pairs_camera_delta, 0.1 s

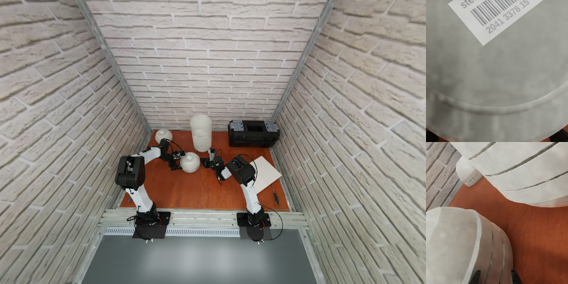R -86 139 968, -77 -30 56, 57 5 82, 23. L -253 162 939, 54 44 72, 25 74 -63, 93. Camera 877, 1 -64 -77

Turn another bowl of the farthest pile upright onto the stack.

R: position x=-17 y=+9 z=-14 rotation rx=+0.0 ry=-3.4 rz=-3.3 grip=+1 | L: position x=+17 y=-5 z=-3 rotation rx=+2.1 ry=+2.9 rz=+0.7 grip=+1
